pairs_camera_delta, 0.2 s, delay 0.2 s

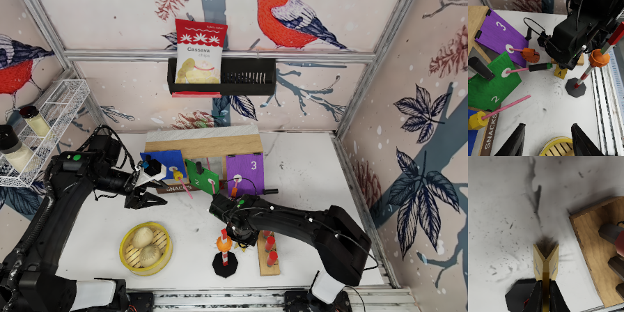R 29 277 825, 3 53 85, 93 30 -22, 5. L -199 107 679, 77 33 54, 12 77 -63, 45. Camera 883, 2 -63 -77

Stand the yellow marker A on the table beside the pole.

R: position x=+4 y=-2 z=+7 rotation rx=+1.7 ry=+0.8 rz=-0.6 grip=-5 | L: rotation rx=-0.1 ry=-0.1 rz=+0.0 grip=+1
